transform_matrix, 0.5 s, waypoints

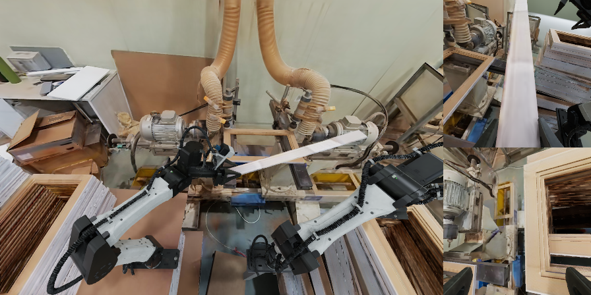R 131 -516 383, 30 -62 -72, -92 1 -39, 94. L 239 -77 327, 15 -96 -23, -97 -19 16, 40. Camera -111 -9 849, 66 -2 -75, 1 -100 3
right matrix: -0.249 -0.921 0.299 0.131 -0.782 0.009 -0.623 -0.516 0.572 -0.389 -0.722 0.383; gripper: 0.094
left matrix: 0.197 -0.969 0.147 0.239 -0.200 -0.187 -0.962 -0.077 0.960 0.160 -0.231 0.327; gripper: 0.040

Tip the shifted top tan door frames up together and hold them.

right matrix: -0.250 -0.921 0.300 0.131 -0.781 0.008 -0.625 -0.516 0.573 -0.390 -0.721 0.383
left matrix: 0.046 -0.986 0.161 0.270 -0.176 -0.167 -0.970 -0.143 0.983 0.017 -0.181 0.327; gripper: 0.000
